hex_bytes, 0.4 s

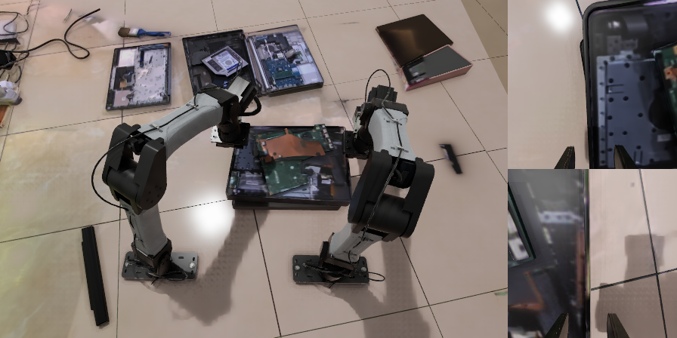R 279 750 447, 1 98 17, 99 1 -10, 30. L -70 745 483, 4 98 18, 99 -1 -15, 30. Camera 847, -1 88 47, 100 1 0

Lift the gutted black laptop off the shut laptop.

7C9807939800804801AE87A081293281180B7DAAE2
